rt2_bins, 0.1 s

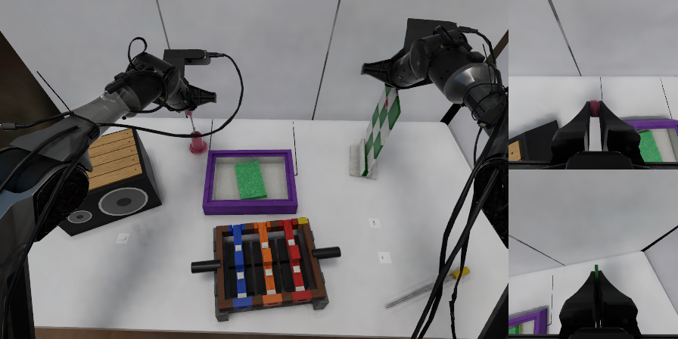R 575 -324 235, 70 -14 -70, -19 -98 0, 5. L 568 159 165, 61 -1 -79, -2 -100 0, 13. Camera 3 -16 637, 61 1 -79, 1 -100 0

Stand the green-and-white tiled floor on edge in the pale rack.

0 128 128 127 128 128 128 255 128 128 128 128 128 128 255
